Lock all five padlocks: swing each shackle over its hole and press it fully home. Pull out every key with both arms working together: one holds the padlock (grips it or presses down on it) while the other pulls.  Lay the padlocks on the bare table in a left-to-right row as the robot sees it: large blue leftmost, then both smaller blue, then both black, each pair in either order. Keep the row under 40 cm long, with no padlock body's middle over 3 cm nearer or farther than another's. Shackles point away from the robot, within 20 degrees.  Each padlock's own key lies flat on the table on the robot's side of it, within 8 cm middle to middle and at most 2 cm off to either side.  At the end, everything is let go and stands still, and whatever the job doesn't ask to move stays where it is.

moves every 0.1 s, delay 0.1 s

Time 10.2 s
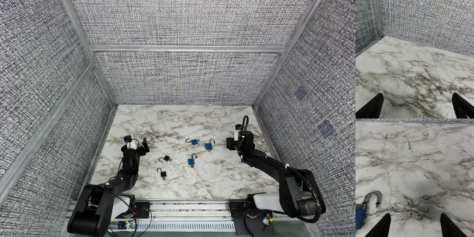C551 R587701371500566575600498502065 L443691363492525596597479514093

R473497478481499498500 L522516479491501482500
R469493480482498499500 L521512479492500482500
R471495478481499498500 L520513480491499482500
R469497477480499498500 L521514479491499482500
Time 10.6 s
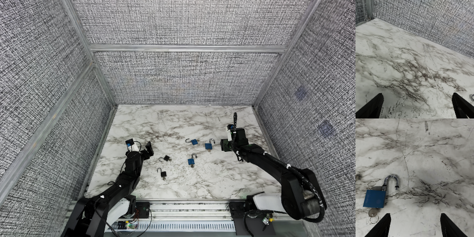C551 R575701365495578562600499509065 L451694358501532595592462512093

R468499475481500498500 L518514480490499482500
R469499474482501497500 L516514480490498482500
R468498474483501497500 L516513481491498482500
R481498481488502497500 L511511486493498487500
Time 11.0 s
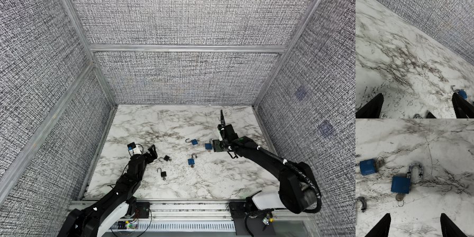C551 R562699360491587548599501515065 L459695352510537592584447512093

R482497483492504497500 L508511488493498488500
R479497481496505496500 L507509489493498486500
R471494482498504497500 L511507487493500484500
R466492483499504497500 L511506489493501482500
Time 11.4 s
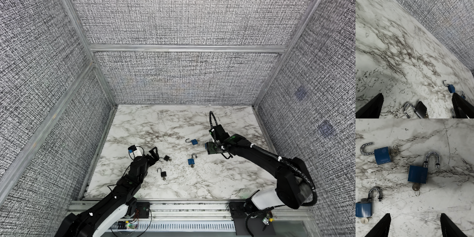C551 R552699354492591540599502516065 L462697349515540590575436516093

R468491486500506497500 L510507490492502481500
R473491488501506497500 L509508492492502482500
R473492487501506497500 L507507493492503480460
R473492487501506497500 L505506495491504478460
